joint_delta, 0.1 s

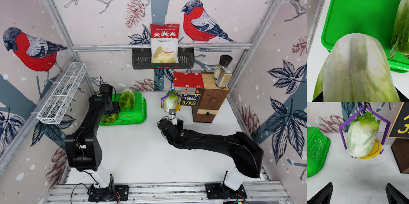R joints 54 97 60 -5 50 34, 350 -37 158, 90 -5 -44, -5 -100 1, 86. L joints 1 97 88 -56 -7 -15, 408 331 182, 42 14 -90, 29 -96 -2, 74. Camera -130 67 884, 66 0 -75, -2 -100 -1

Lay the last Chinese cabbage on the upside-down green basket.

R490419433530449440501 L524553591514545565460
